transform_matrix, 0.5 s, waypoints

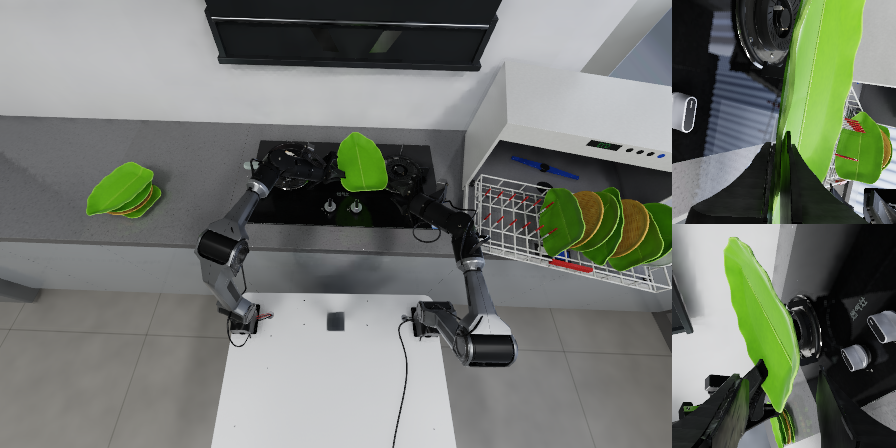R 295 -166 208, 73 57 -37, -37 -13 -92, 40. L 368 -6 186, 26 -81 -52, 11 -51 85, 4. Camera -177 6 865, 48 0 -88, 1 -100 1
right matrix: 0.578 -0.367 0.729 0.295 -0.808 -0.132 0.574 -0.166 -0.114 -0.921 -0.373 0.208; gripper: 0.040
left matrix: 0.959 0.114 0.260 0.368 0.281 -0.512 -0.812 -0.006 0.040 0.851 -0.523 0.186; gripper: 0.004

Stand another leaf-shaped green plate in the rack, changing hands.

right matrix: 0.586 -0.405 0.702 0.300 -0.794 -0.116 0.596 -0.161 -0.160 -0.907 -0.389 0.197
left matrix: 0.961 0.120 0.249 0.366 0.275 -0.511 -0.815 -0.008 0.029 0.851 -0.524 0.186; gripper: 0.000
